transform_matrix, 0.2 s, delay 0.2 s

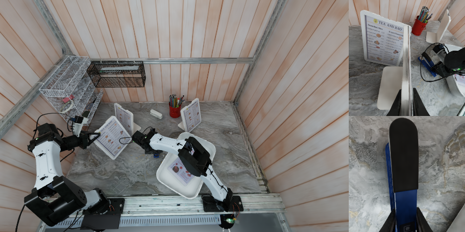R 300 51 45, 37 -7 -93, 4 -99 9, 28. L 282 332 252, 64 -59 -49, -51 -81 30, 15. Camera -119 -61 883, 63 0 -77, -2 -100 -1
right matrix: 0.928 0.042 0.371 0.300 0.072 -0.995 -0.069 0.051 0.366 0.091 -0.926 0.045; gripper: 0.028
left matrix: 0.573 -0.513 0.639 0.282 -0.062 -0.805 -0.590 0.332 0.817 0.299 -0.493 0.252; gripper: 0.015

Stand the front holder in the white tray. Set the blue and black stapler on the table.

right matrix: 0.906 -0.063 0.420 0.278 -0.002 -0.990 -0.143 0.038 0.424 0.129 -0.896 0.062; gripper: 0.000
left matrix: 0.587 -0.496 0.640 0.283 -0.068 -0.818 -0.572 0.335 0.807 0.292 -0.513 0.244; gripper: 0.000
